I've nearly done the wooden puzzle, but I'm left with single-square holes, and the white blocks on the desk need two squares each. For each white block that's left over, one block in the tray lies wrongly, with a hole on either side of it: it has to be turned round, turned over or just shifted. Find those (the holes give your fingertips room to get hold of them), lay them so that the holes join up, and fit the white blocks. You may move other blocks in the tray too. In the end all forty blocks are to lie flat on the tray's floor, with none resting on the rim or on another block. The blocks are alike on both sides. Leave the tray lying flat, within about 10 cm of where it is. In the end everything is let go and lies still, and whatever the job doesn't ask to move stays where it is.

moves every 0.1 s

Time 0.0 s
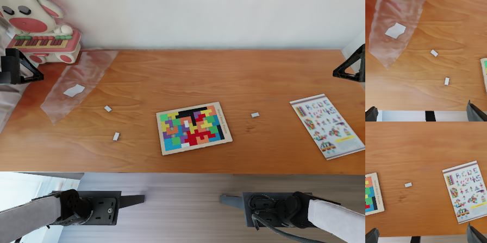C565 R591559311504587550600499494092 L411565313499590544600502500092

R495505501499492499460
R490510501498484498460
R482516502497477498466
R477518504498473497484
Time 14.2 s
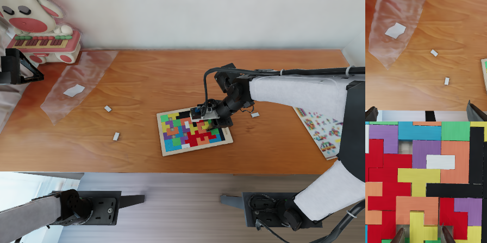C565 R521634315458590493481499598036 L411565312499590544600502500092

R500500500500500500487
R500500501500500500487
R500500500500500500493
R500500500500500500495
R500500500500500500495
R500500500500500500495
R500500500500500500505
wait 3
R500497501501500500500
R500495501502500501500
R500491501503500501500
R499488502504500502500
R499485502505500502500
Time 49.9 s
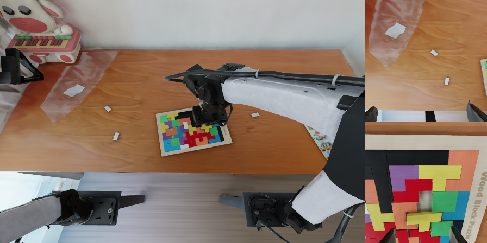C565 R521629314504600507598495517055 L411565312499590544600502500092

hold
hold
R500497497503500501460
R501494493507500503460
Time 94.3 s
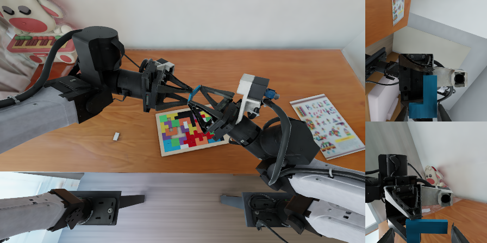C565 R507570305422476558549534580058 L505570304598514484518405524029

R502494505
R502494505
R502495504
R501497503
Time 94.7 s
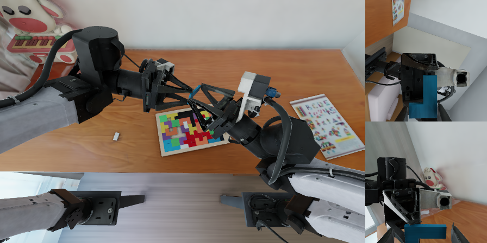C565 R507569306423475559550535579058 L505570304598514484518405524029

R501498502
R501498501
hold
hold
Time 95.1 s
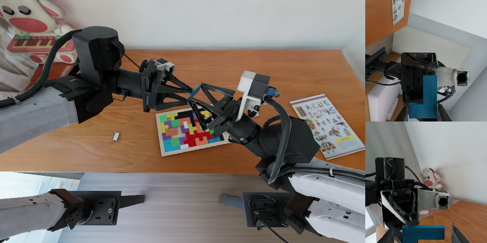C565 R507569307424476560551535579058 L505570304598514484518405524029

R501498499
R501498499
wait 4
R499501500
R499501501
hold
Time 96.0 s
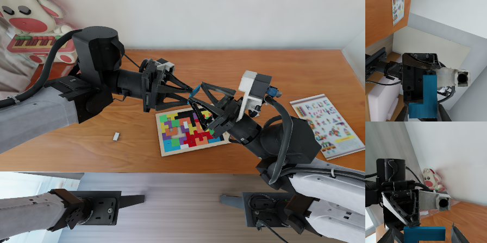C565 R507568307424475560551534579058 L505570304598514484518405524029

hold
hold
hold
hold
hold
R499501501
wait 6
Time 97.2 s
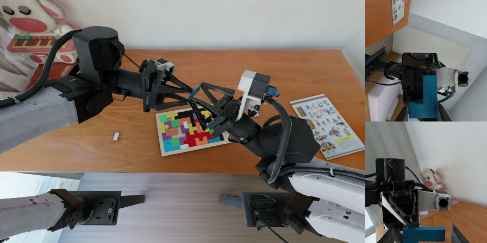C565 R507568307424475560551534579058 L505570304598514484518405524029

R499500500499500500480
R499500500499500501480
R500500500500500501491
R499500499500499500495
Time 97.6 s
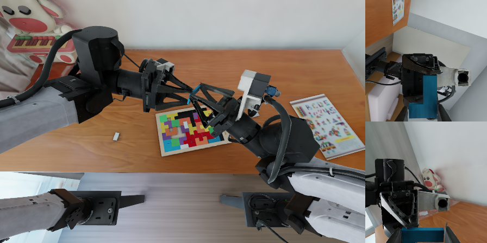C565 R507568307424475560551534579044 L505570304598514484518405524029

R500501499499499500495
R500500499499499500495
R500500499500499500505
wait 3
L500500500500500500514
L500500500500500500513
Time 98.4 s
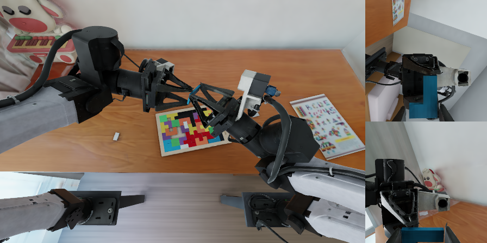C565 R507568307424475560551534579044 L505570304598514484518405524037

L501500500500500500508
hold
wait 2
L498500501
L495500503
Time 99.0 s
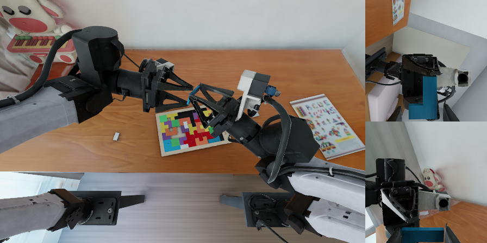C565 R507568307424475560551534579044 L505570304598514484518405524041

L493500504
L491500506
L493499503
L496499500
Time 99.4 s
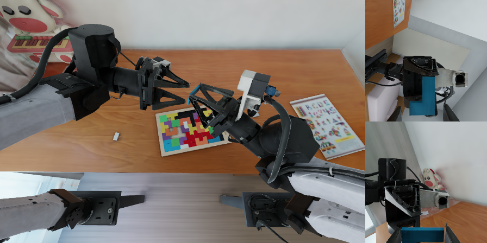C565 R507568307424475560551534579044 L503570306598515486518405525041

L498500499
L498500499
hold
L498501499
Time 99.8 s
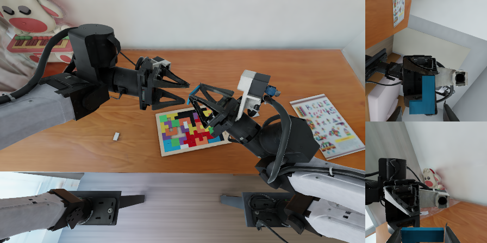C565 R507568307424475560551534579044 L503570306598514485518405524041

hold
hold
hold
hold
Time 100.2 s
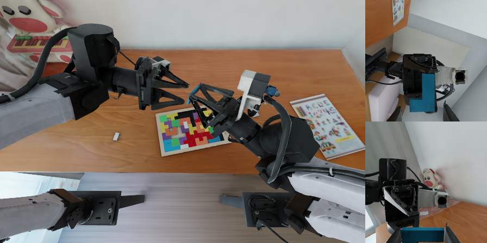C565 R507568307424475560551534579044 L503569305598514484517404523041

hold
R502505498499500492500 L488504505503494503540
R504509496499500484500 L476506509508487506540
R505507494502499479500 L466505511514483508531
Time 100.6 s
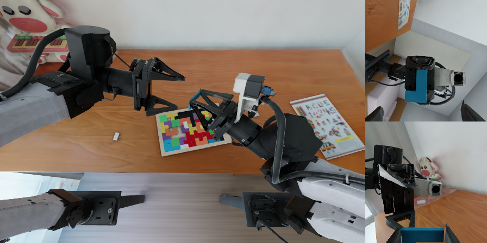C565 R508574306421490561555534577044 L498571307598518491520406526083

R504503495506498478500 L462505510519481510513
R500504497508496478500 L460515508519481513506
R498507499508494477500 L459523508518482515500
R495512500507492477500 L458526508517483518500
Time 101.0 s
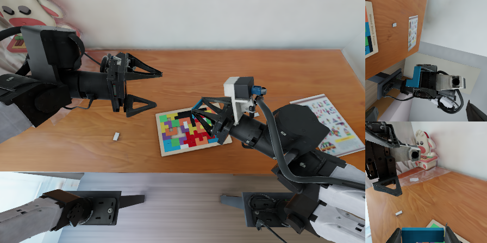C565 R509580305419512557559521578044 L485572310595530512528405516091

R494513501507491477500 L457527507517484519500
R494504501508493485500 L471521505513489514500
R492509503507492484500 L470523504512490516500
R491519504504491481500 L465527502510490518500
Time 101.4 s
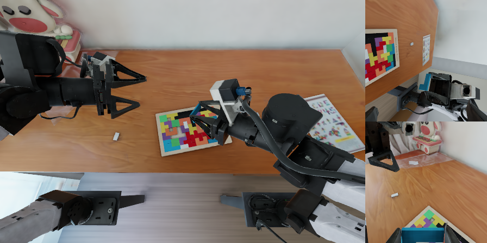C565 R508586304419528551555508583044 L474576311587541527540409509091

R492515504503492485500 L471523501508491515500
R491516505504491485500 L470522501510492517500
R489521505503489483500 L465526499509492520500
R487530506501486480500 L458530499509491524500
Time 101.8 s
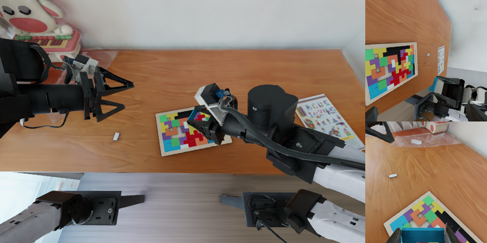C565 R505594304422544543549501587044 L464581311576552538554416506091

R485533506501484479500 L456531500510491526500
R483532506501482481500 L457531499509492528500
R482533507501481482500 L456532498507493529500
R482534506500479483500 L457532498505494530500
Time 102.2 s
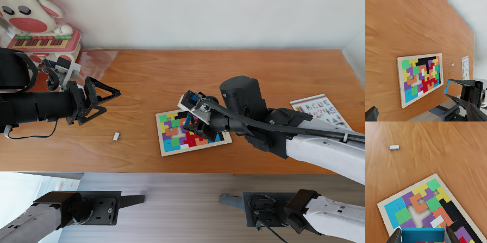C565 R502607306429564529534496594044 L452587311559565548572431505091

R482535505498478484500 L458532498504495530500
R482533505497477486500 L460531497502496530500
R482532505497476487500 L460529496501496530500
R486521504499482493500 L470524496500497523500
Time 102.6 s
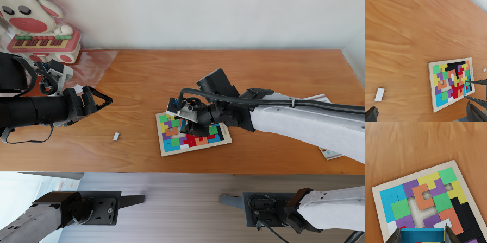C565 R497619308438578510515500599044 L442593311539576552588452505091

R487519503498482495500 L472522496499498522500
R488519502496482495500 L474521494498498522500
R488520503496483495500 L477520494497498520500
R490519501495483496500 L479519495497498520500
